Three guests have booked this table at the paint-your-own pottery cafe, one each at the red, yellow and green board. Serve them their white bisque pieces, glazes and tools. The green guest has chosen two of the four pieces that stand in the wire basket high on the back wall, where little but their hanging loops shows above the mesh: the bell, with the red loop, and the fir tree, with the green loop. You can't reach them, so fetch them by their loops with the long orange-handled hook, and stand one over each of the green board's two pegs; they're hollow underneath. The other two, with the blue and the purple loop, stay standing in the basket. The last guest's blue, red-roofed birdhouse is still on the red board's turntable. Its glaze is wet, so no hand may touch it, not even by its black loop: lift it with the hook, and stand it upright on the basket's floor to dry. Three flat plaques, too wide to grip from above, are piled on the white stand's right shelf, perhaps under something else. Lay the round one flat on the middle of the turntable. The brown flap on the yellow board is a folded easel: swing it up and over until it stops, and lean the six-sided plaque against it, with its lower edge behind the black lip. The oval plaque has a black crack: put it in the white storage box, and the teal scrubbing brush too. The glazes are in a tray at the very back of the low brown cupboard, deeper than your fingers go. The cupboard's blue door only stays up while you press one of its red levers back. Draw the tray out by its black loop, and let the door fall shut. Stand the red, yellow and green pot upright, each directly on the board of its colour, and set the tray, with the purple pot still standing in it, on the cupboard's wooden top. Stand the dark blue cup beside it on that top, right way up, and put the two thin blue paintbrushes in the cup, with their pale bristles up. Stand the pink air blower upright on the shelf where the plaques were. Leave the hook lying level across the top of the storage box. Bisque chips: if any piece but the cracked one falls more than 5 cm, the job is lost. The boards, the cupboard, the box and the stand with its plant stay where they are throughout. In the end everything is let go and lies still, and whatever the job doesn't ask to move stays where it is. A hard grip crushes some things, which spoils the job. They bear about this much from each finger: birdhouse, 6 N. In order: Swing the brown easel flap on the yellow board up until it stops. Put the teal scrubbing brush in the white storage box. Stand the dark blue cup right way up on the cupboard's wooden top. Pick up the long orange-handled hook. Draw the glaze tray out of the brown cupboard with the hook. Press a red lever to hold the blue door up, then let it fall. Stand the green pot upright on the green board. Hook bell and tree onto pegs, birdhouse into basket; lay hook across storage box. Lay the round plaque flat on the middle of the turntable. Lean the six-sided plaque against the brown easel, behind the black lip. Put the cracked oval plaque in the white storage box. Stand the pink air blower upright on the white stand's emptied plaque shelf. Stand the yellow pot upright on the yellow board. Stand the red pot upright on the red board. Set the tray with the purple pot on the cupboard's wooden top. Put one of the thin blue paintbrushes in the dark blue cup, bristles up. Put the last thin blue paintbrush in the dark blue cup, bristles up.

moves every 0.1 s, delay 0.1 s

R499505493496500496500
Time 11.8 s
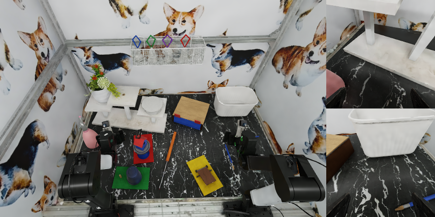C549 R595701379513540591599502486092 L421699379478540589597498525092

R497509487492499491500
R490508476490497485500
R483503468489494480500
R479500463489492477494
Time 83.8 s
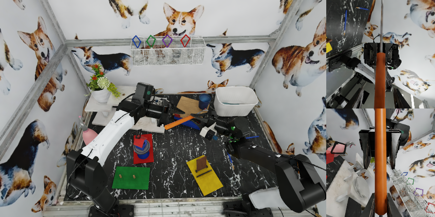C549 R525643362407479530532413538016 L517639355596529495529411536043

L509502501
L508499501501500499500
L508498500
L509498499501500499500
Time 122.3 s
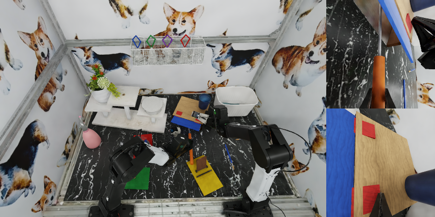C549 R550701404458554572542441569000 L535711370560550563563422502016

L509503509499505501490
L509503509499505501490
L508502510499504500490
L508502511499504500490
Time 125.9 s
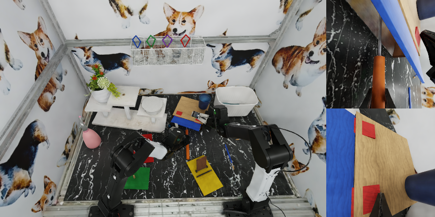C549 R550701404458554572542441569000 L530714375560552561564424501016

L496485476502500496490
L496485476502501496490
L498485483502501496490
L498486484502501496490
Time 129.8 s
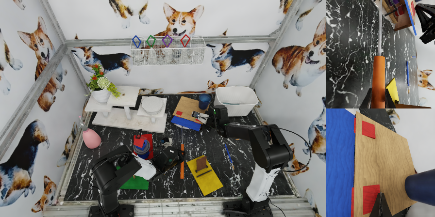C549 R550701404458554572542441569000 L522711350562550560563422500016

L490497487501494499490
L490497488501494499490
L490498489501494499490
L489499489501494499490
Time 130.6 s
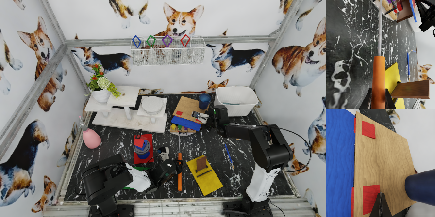C549 R550701404458554572542441569000 L517711337561550561562422501016

L489502491500494501490
L488503491500495501490
L488504491500495502490
L489504492500495502490
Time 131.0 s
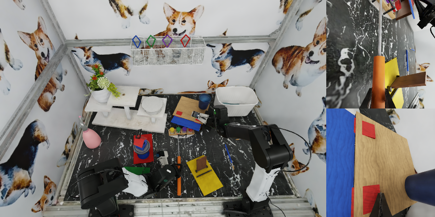C549 R550701404458554572542441569000 L516710333561549562562421502016

L491504496500495502490
L491504497500495502490
L491504497500495502490
L491503496500495502490
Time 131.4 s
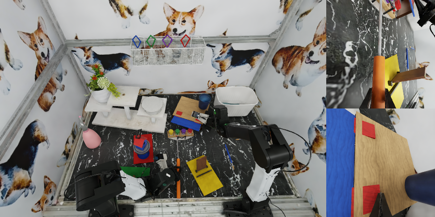C549 R550701404458554572542441569000 L515710329561549562561421502016

L492503496500496502490
L493504497500497502490
L494504499500497502490
L494505501500497502490
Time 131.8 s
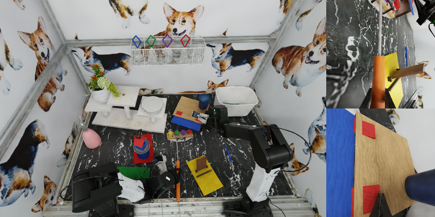C549 R550701404458554572542441569000 L515710327561549562561421502016

L494504502500497502490
L494504503500497502490
L495503503501497502490
L495504503501497502490
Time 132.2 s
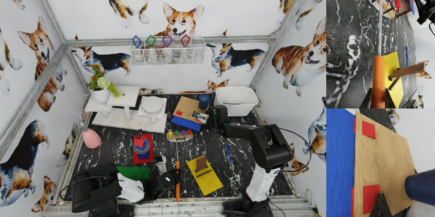C549 R550701404458554572542441569000 L514710327561549562561421502016

L495503503501497502490
L496503503500497502490
L496503503
L498502503
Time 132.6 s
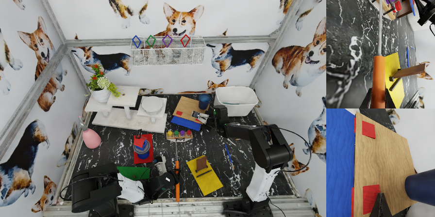C549 R550701404458554572542441569000 L514710327560549563562421503016

L499501502
hold
hold
hold
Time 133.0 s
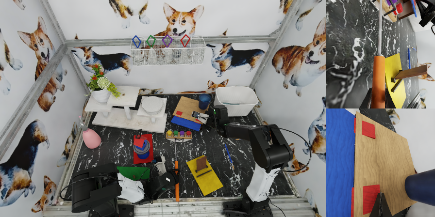C549 R550701404458554572542441569000 L513711327558550564563422504016

hold
L500501497
L499502493500499500490
R497496495498501500500 L499501491
R493492489 L500501489
R493486484 L503501495
R491482478 L507501501
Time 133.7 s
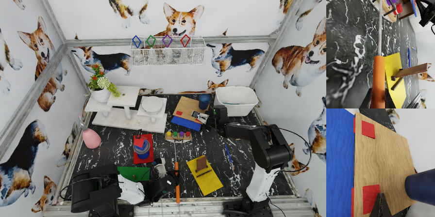C549 R550701403459556572542441569000 L513711325557550565563422504016

R489481473499500500500 L512500501
R488480472500499501500 L517499500
R488466481503499502500 L517495498500502498490
R489453489504498503500 L514494497500503498490
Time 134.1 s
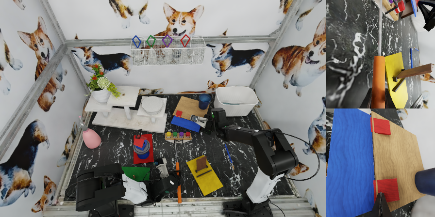C549 R548703393461563567540446574000 L516712326556551565564423505016

R490443502509499504500 L510496497500502498490
R490432512515499506500 L508497498
R484437510512496507500 L506497494500501499490
R479446502506493508500 L503496490501500499490
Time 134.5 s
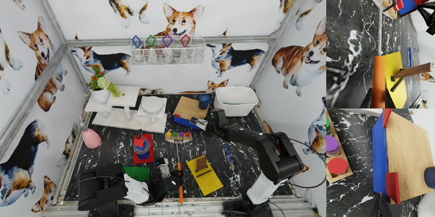C549 R549702389463568563539450577000 L516712325556551565564423505016

R469453494500489508514 L503496485
R461455489496486508513 L502495483
R456459488494484508527 L501495482
R455468488491483508518 L500495482500500498490
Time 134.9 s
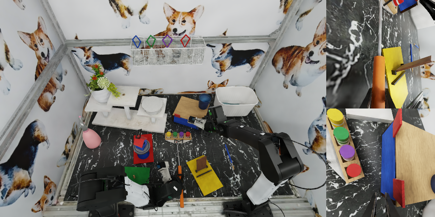C549 R542698385457575550533461586021 L517713320556551565564424504016

R458482486488483507526 L500493478500504499490
R460490484486483507518 L499492474499507500490
R461490486488484507510 L500488470500510499490
R463486491491485508500 L500487470500510498490
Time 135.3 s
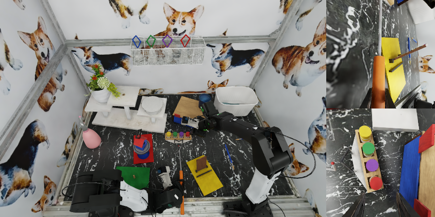C549 R534702379452583529523480595047 L518711313560551562564423502016

R468481497496487509500 L499490475500508498490
R472479502498489509500 L498492479500507499490
R474478505500490509500 L497493483500506499490
R475478508502491509500 L498493484500506499490
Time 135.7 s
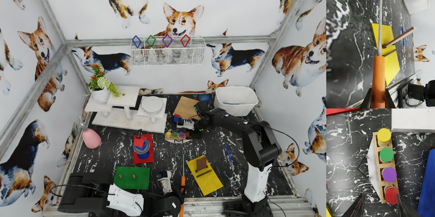C549 R529706376450586511515497599048 L519707306566549557562422496016

R477476508505492510500 L498495490500505499490
R479475509505493510500 L498496491500504499490
R479475511506493510500 L498496491500504499490
R477475513506493510500 L499495488500505499490
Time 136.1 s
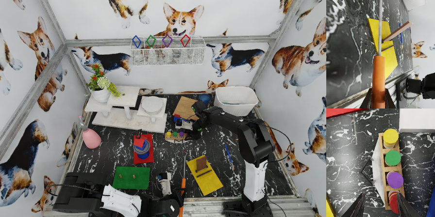C549 R527708374450586503512504599048 L519706303568549554561421494016

R479476513507494510500 L499495490500505499490
R479476514508495510500 L499495491500504499490
R479475517509495509500 L499495491500504498490
R479474518510495509500 L499496491500504498490
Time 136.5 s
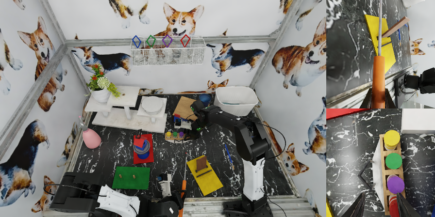C549 R526709375449586499510507599048 L519704300571548552560420492016

R480473517510495509500 L499497494500503499490
R482474514510496509500 L499497496
R482474513510496510500 L500497497
R482474513510496510500 L500496497
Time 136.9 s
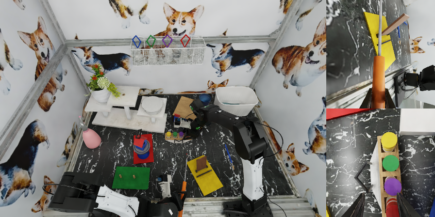C549 R525709376449586499509507599048 L518705299571548551560421492016

R482474513510496509500 L500496497
R484475512509496508500 L500497497
R488478510508497507500 L500500497
R494485507506499505500 L499502498
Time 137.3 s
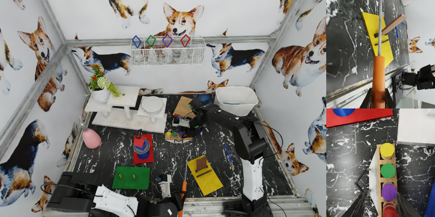C549 R522706378445583501506503600048 L519703299572547551559419491016

R498490503504500502500
R501492502
R502494500
R502498499 L501499499
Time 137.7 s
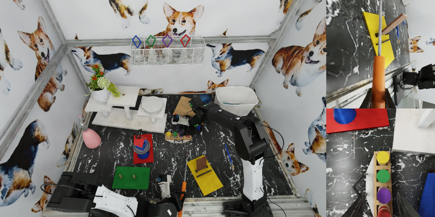C549 R520703379442581504505499600048 L518704299572547551559420491016

R502501499
R502503498
R502504498
R502504498
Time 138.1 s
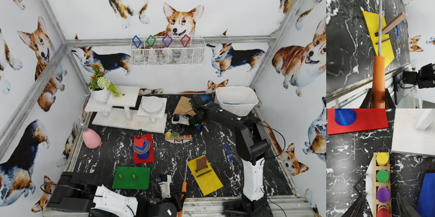C549 R520702379442581504505498600048 L518704299572547550559420491016

R502503499
R502501500
hold
hold
R496505504
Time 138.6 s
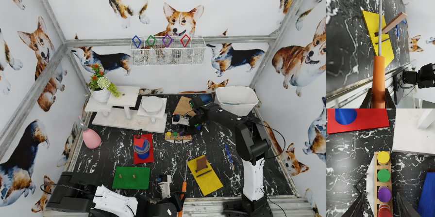C549 R521703379442581504505499600048 L518704299572547550559420491016

R491508508501500500500
R485515510
R480522512
R480527510
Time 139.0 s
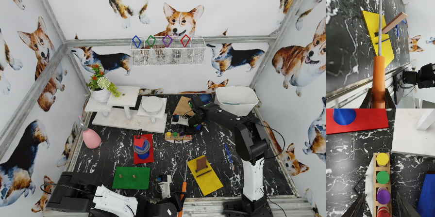C549 R519703380442581505504497600048 L518704299572547550559420491016

R483529507
R486525505
R488523504499501500500
R491524502497500500500
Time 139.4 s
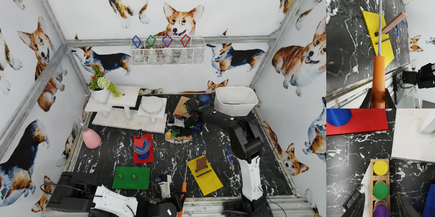C549 R514708381441581506504496600048 L518704299572547550559420491016

R494525500496500499500
R497523499496500499500
R497518500496500499500
R497516499497500499500
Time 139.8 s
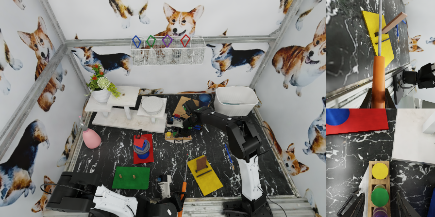C549 R513710381442581505504496600048 L518704299572547550559420491016

R497516499497500499500
R497515499497500499500
R497515499497500499500
R498513500497501499460
R498507501498501500460
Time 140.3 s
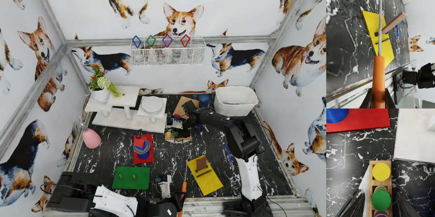C549 R513713380442582503503498600038 L518704299572547550559420491016

R498500502500501501472
R498500502500500501476
R499500502500500501476
R499500501500500500476
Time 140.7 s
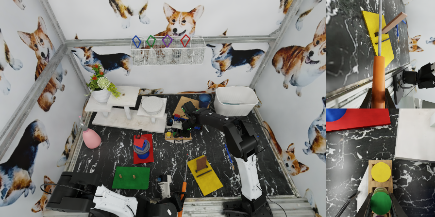C549 R513714381442582503504499600025 L518704299572547550559420491016

R501493498
R502486496498500499490
R501479497499500499490
R500472499500500500490
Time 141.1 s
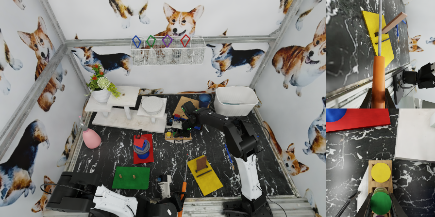C549 R512713381443582502504500600025 L518704299572547550559420491016

R500475499
R501478499
R501482498
R501484498
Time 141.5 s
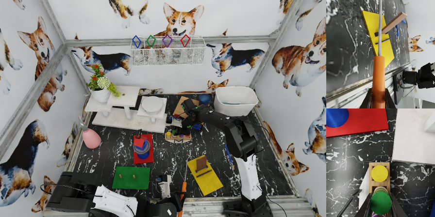C549 R512710381443582502505501600025 L518704299572547550559420491016

R501485498
R501485498
R500485499
R500485499
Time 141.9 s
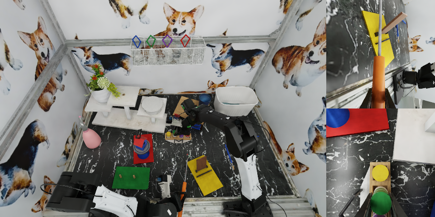C549 R512710381443582501505502600025 L518704299572547550559420491016

R500485500503499502490
R500486500503499502490
R500488500503499502490
R500495500
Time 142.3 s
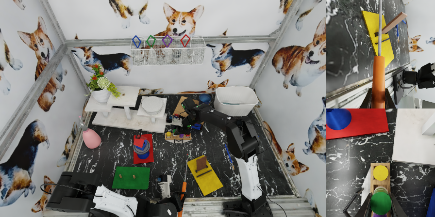C549 R512707381443582503505500600025 L518704299572547550559420491016

hold
R501505499
R501505499
R501505499
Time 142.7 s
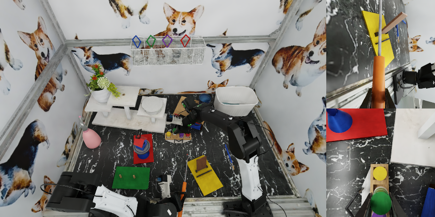C549 R512705381442581504504499600025 L518704299572547550559420491016

R501505499
R501505499
R501504499
R501504500
